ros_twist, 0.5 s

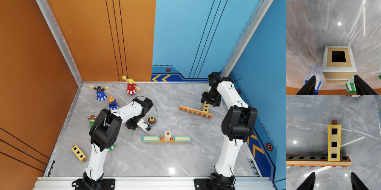R 445 -365 114, 14 -13 -98, -37 -93 7, 61. L 348 139 36, 17 35 -92, -92 38 -2, 64. Camera -122 63 883, 64 0 -77, 0 -100 0

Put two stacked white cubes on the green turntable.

right_twist: {linear: {x: 0.000, y: 0.000, z: 0.000}, angular: {x: 0.00, y: 0.00, z: 0.00}}
right_gripper: {position: 0.062}
left_twist: {linear: {x: -0.005, y: 0.010, z: -0.013}, angular: {x: 0.03, y: 0.05, z: 0.01}}
left_gripper: {position: 0.063}
